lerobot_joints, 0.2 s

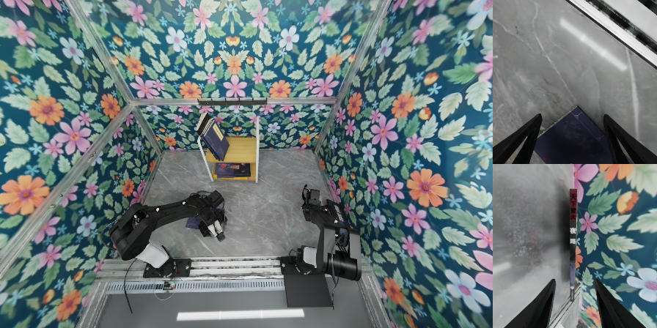R joints -14 74 27 -20 48 -27, 197 -481 72, 8 -79 -61, 3 -61 79, 56. L joints -43 89 50 -45 16 102, 160 96 34, -15 -24 -96, -57 81 -11, 88. Camera -120 -48 891, 64 -1 -77, -2 -100 0
{"right_j1.pos": -13.5, "right_j2.pos": 74.2, "right_j3.pos": 27.5, "right_j4.pos": -19.6, "right_j5.pos": 47.7, "right_j6.pos": -27.3, "right_grip.pos": 59, "left_j1.pos": -43.1, "left_j2.pos": 89.4, "left_j3.pos": 49.7, "left_j4.pos": -44.8, "left_j5.pos": 16.5, "left_j6.pos": 102.0, "left_grip.pos": 93}

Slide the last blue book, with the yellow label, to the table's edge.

{"right_j1.pos": -13.5, "right_j2.pos": 74.2, "right_j3.pos": 27.5, "right_j4.pos": -19.7, "right_j5.pos": 47.7, "right_j6.pos": -27.3, "right_grip.pos": 58, "left_j1.pos": -42.9, "left_j2.pos": 93.9, "left_j3.pos": 51.4, "left_j4.pos": -47.5, "left_j5.pos": 16.6, "left_j6.pos": 103.0, "left_grip.pos": 93}
